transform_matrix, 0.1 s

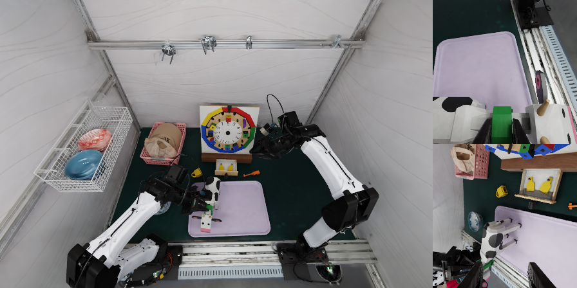R 330 -113 276, 18 68 -71, 8 -73 -68, 46. L 136 98 184, -8 -76 -65, -99 14 -4, 17. Camera -121 64 881, 64 -1 -77, -2 -100 0
right matrix: 0.980 0.081 0.180 0.330 -0.066 -0.726 0.684 -0.113 0.186 -0.682 -0.707 0.276; gripper: 0.046
left matrix: -0.121 -0.989 -0.085 0.136 -0.640 0.143 -0.755 0.098 0.759 -0.037 -0.650 0.184; gripper: 0.017

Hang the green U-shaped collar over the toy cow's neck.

right matrix: 0.980 0.080 0.181 0.330 -0.067 -0.727 0.683 -0.113 0.186 -0.682 -0.707 0.276; gripper: 0.047
left matrix: -0.136 -0.987 -0.083 0.138 -0.629 0.150 -0.762 0.096 0.765 -0.051 -0.642 0.178; gripper: 0.003
